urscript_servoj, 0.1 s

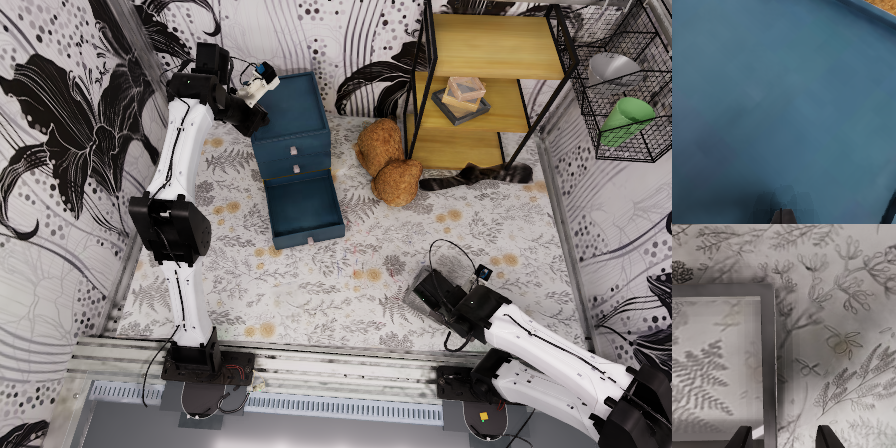R joints 47 59 32 -59 21 78, 146 -241 58, 31 -20 -93, -52 -85 1, 30. L joints -1 125 134 -69 26 33, 520 223 238, 45 -42 -79, -67 -74 1, 0. Camera -87 18 922, 45 3 -89, 6 -100 0
servoj([0.8215, 1.0259, 0.5544, -1.0332, 0.3701, 1.3535]) # right
rq_move(171) # right
servoj([-0.0142, 2.1839, 2.3461, -1.1987, 0.4500, 0.5719]) # left
rq_move(255) # left

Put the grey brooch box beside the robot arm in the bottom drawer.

servoj([0.7859, 1.0543, 0.4596, -0.8714, 0.3655, 1.2948]) # right
rq_move(172) # right
servoj([-0.0142, 2.2136, 2.3266, -1.2633, 0.4273, 0.5712]) # left
